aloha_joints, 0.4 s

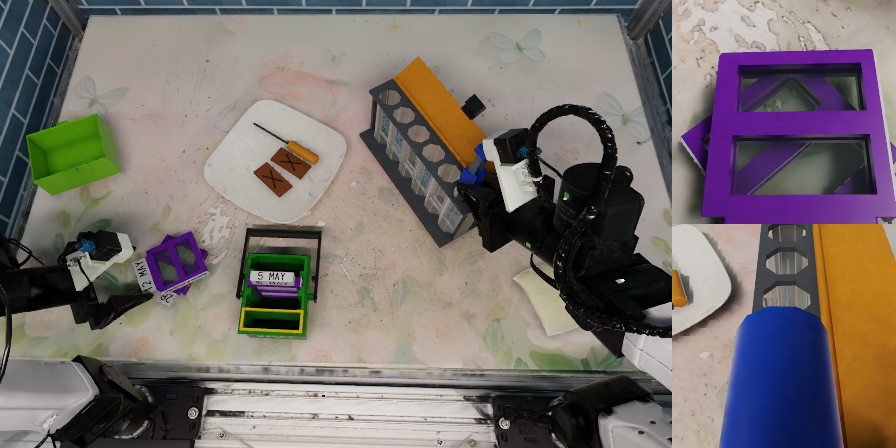R joints 17 60 24 6 -14 -6, 302 -170 151, 73 49 -48, 54 -84 -3, 25. L joints 45 90 35 -50 45 113, 196 334 41, 36 -63 -68, -88 -48 -2, 81. Camera 14 -2 709, 38 3 -93, 3 -100 -3
[0.784, 1.571, 0.607, -0.867, 0.792, 1.968, 0.88, 0.297, 1.040, 0.427, 0.102, -0.251, -0.102, 0.27]

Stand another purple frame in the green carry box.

[0.787, 1.605, 0.567, -0.800, 0.805, 1.952, 0.89, 0.297, 1.040, 0.427, 0.102, -0.251, -0.102, 0.27]
